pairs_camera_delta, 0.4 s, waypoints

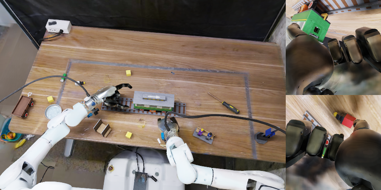R 102 181 1130, -14 37 92, 1 93 -37, 36, tips 34 -135 244, 36 -182 245, 32 -137 144, 51 -142 133, 63 -144 118. L -77 20 1143, 83 33 46, 10 -89 44, 94, tips -54 115 236, -58 226 234, -17 148 143, 1 156 132, 19 161 122. Camera 1135, 0 -44 -90

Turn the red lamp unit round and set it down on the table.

R: position x=+11 y=+10 z=+23 rotation rx=-0.4 ry=+0.4 rz=+1.4 grip=+1 | L: rotation rx=+0.1 ry=+0.0 rz=+0.0
